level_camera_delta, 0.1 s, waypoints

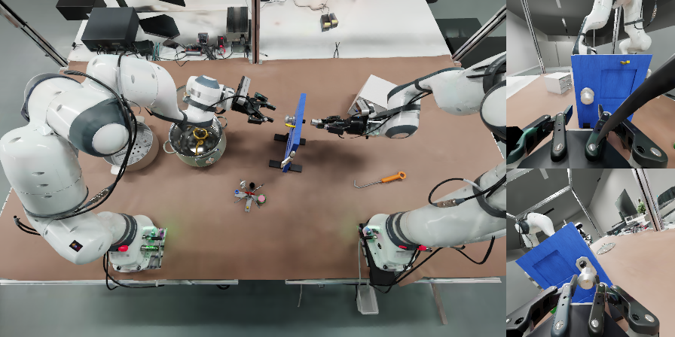R 281 756 484, -98 13 15, 20 50 84, 38. L 76 730 514, 94 28 -20, -20 0 -98, 56. Camera 935, -1 94 35, 100 1 0

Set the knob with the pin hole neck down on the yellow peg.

R509488487501498502462 L501500499500500499501
